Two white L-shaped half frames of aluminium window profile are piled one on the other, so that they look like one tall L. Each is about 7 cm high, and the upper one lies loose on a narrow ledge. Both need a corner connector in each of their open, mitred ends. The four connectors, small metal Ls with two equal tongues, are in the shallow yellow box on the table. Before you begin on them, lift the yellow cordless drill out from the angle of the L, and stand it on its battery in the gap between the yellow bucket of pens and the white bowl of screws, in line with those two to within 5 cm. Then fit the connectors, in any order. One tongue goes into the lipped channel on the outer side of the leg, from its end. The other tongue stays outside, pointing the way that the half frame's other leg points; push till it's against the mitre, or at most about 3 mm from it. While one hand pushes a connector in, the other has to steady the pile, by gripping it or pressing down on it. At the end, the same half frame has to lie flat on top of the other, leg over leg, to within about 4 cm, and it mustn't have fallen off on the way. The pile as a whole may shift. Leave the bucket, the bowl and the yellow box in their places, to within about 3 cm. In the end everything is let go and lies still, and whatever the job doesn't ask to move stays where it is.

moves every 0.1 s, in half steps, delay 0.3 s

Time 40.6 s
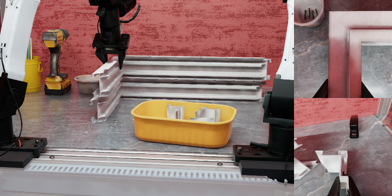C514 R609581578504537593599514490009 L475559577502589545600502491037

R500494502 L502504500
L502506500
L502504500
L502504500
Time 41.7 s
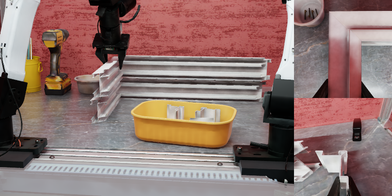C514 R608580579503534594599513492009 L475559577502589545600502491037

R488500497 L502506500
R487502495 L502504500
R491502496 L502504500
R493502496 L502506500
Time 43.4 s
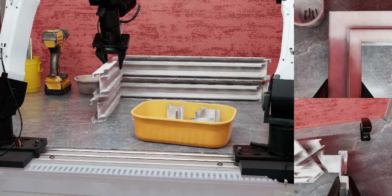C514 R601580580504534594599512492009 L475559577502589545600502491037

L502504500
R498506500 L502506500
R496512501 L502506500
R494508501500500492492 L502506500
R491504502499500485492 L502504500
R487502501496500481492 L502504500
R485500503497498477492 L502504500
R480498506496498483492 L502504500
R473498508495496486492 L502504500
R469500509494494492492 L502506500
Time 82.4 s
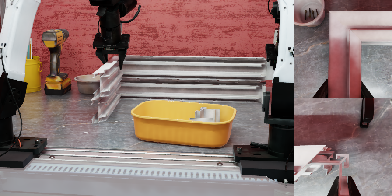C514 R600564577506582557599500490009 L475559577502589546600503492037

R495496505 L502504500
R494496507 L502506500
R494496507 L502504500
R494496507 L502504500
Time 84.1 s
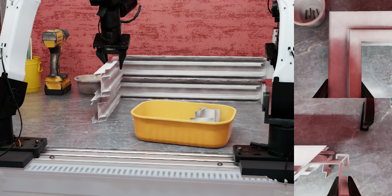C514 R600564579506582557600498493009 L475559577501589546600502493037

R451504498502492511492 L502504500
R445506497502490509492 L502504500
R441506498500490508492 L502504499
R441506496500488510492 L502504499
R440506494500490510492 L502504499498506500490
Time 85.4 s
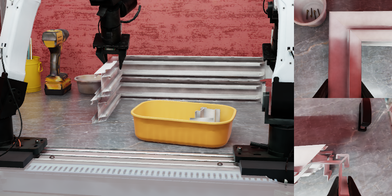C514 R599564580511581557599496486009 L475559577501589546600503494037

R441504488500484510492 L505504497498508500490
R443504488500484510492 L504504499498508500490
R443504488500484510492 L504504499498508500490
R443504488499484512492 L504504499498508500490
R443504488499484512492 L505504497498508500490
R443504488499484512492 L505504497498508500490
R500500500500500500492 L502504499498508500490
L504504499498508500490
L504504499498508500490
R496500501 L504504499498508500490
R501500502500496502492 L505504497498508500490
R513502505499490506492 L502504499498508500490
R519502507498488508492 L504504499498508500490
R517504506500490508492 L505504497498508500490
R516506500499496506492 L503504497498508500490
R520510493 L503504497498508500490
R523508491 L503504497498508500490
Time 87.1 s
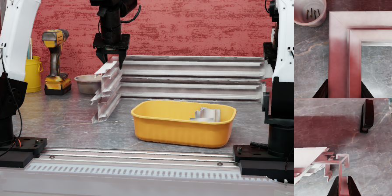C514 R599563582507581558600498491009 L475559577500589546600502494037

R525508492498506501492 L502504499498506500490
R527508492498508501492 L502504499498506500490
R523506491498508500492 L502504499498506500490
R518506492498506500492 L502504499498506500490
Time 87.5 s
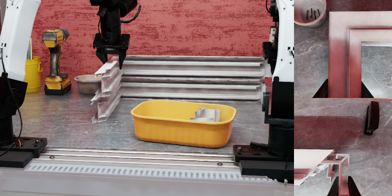C514 R598563582503581558600500495009 L475559577500589546600503494037

R518506492496506499492 L502504499498506500490
R518506492497506497492 L502504499498506500490
R518506494497508497492 L502504499498506500490
R516504494497506497492 L502504499498506500490
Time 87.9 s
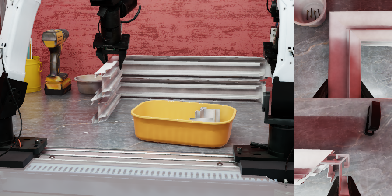C514 R598563582502581558600501496009 L475559577500589546600503494037

R512504495497506497492 L500504498498506500490
R507504496 L500504498498506500490
R505506497 L501504496498506500490
R501506496 L501504496498506500490
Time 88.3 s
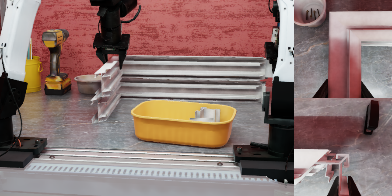C514 R600563582502581558600501495009 L475559577501589546600503494037

R500506498 L501504496498506500490
R500506498 L501504496498506500490
R500504498 L501504496498506500490
R499504498 L501504496498506500490
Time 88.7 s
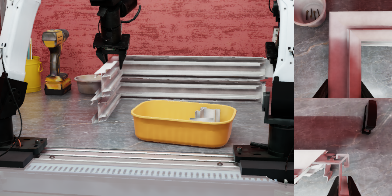C514 R600563582503582558600501494009 L475559577501589546600503494037

R498504500 L501504496498506501490
R498504500 L501504496498506500490
R496504499 L500504498498506500490
R496504499 L501504496498506500490
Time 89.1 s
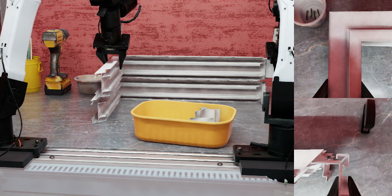C514 R601563582504582557600500493009 L475559577501589546600503494037

R496502499 L501504496498506500490
R496502501 L501504496498506500490
R496502501 L501504496498506500490
R496500499 L501504496498506500490
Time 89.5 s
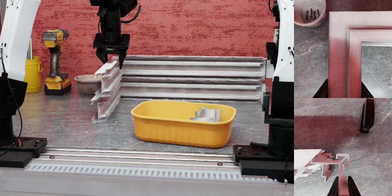C514 R601564581505582557600500492009 L475559577501589546600503494037

L501504496498506500490
L501504496498506500490
R496500501502496500492 L501504496498506501490
R495500503502494500492 L501504496498506501490
R491500504501494502492 L501504496498506500490
R488500505501492502492 L501504496498506500490
R485500504501494502492 L501504496498506501490
R483500504501494502492 L501504496498506501490
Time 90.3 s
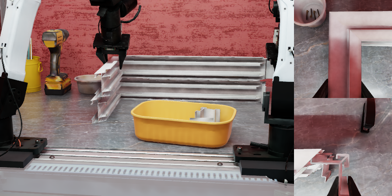C514 R601564581504582557600500493009 L475559577501589546600503494037

R483500504 L501504496498506500490
R483500504 L500504498498506500490
R483500504 L501504496498506500490
R485500503 L501504496498506500490
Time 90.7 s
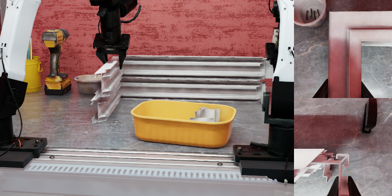C514 R600564582503582557600501494009 L475559577501589546600503494037

R489500502 L501504496498506500490
R491500502 L501504496498506500490
R491500502 L501504496498506500490
R491500502 L501504496498506500490
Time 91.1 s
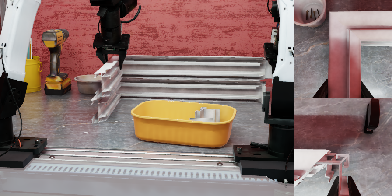C514 R599564582502582557600501495009 L475559577501589546600503494037

R491500502 L501504496498506500490
R491500502 L501504496498506500490
R491500502 L501504496498506500490
R494500501 L501504496498506501490
R494500501 L501504496498506501490
R494500501 L500504498498506500490
R494500501 L501504496498506500490
R494500501 L501504496498506500490
L501504496498506501490
L501504496498506501490
R494498499 L501504496498506500490
R490500500 L501504496498506500490
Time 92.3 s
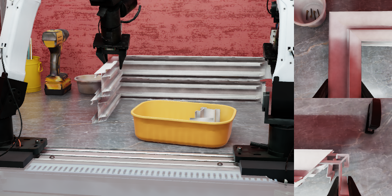C514 R598564582502582557600501495009 L475559577501589546600503494037

R484500498 L503504497498506500490
R478500497500502500492 L501504496498506500490
R472500497 L501504496498506500490
R470500497 L501504496498506501490
R474500496 L501504496498506501490
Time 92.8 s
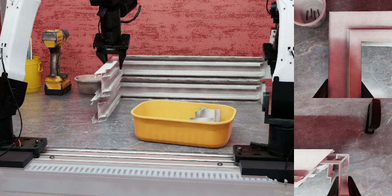C514 R598564582502581558600501495009 L475559577501589546600503494037

R476500496 L501504496498506501490
R483500496 L501504496498506501490
R485502492 L501504496498506501490
R488502489 L501504496498506501490
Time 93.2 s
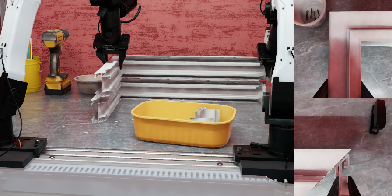C514 R594564582503581558600500494009 L475559577501589546600503494037

R487500485 L501504496498506500490
R488500481 L501504496
R487500478496500501492 L501504496
R488500474 L501504496
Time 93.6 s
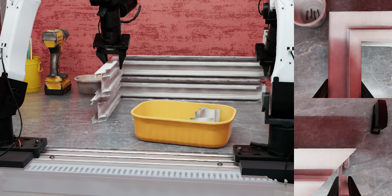C514 R593564582504581559600500494009 L475559577501589546600503494037

R487500476493500502492 L501504496
R487500478493500502492 L501504496
R488500481493498502492 L501504496
R488500481493498502492 L503504497
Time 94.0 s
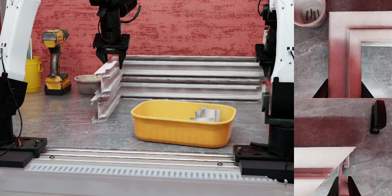C514 R593564582504580560600500492009 L475559577501589546600503493037

R488500481493498502492 L503504497
R488500481493498502492 L503504497
R488500481493496502492 L501504496
R489500485493496502492 L503504495
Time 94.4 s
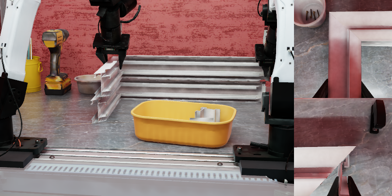C514 R593565582505580560600500491009 L475559577501589546600502493037

R490502489495496503492 L503504495
R491502494 L503504495
R491502496 L503504495
R491500496 L503504495
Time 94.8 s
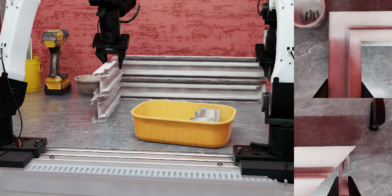C514 R593564580505581559600500491009 L475559578502589546600503492037

R490500498 L503504495
R492500500 L503504495
R492500500 L503504495
R491500502 L503504495
R491500502 L503504495
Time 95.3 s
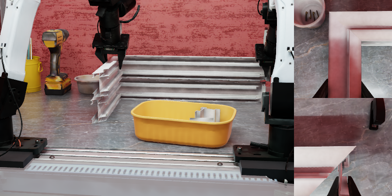C514 R593564579505581558600500490009 L475559578502589546600503491037

R491500502 L503504495
R493500502 L503504495
R493500502 L503504495
R494500501 L503504495
R493500502 L503504495
R493500502 L503504495
R496500501 L503504495
R498500500500500500492 L503504495
R498500500500500500514 L503504495
R498500500500500500514 L503504495
R500500500500500500511 L503504495
R512502501500506498500 L503504495
R512500501500506498500 L503504495
R512500501500506498500 L503504495
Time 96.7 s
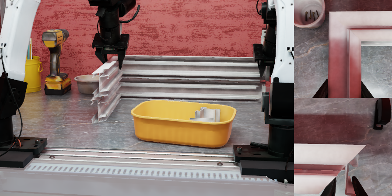C514 R591564579503581558600501494022 L475559578502589546600503491037

R512492495500506500500 L503504495
R511484488500506500500 L503504495
R510466478500506498500 L503504495
R509448469500506498500 L503504495
R508426465502506499500 L504504493
R508408467505504497500 L504504493
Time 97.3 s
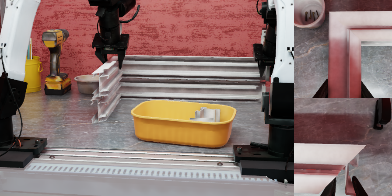C514 R591564578503582557600501494022 L475559578502589546600503491037

R510390474507504498500 L506504493
R512374482509504496500 L506504493
R530406495508508492500 L506504493
R538454497503512488500 L504504493
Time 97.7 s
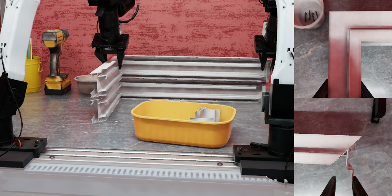C514 R588556571500584555600503494023 L475559578503589546599503489037

R541494500499514487500 L504504493
R547504503499514487500 L506504493
R547500511503514486500 L504504493
R548498514503514486500 L504504493
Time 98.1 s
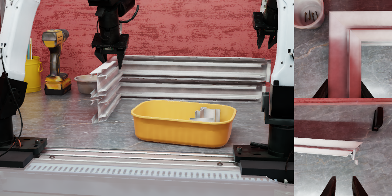C514 R585542569496582558600507498023 L475559578503589546599503489037

R544496515504512484500 L504504493
R540496514503512486500 L506504493
R532496514505510489500 L506504493
R522498511504506493500 L504504493
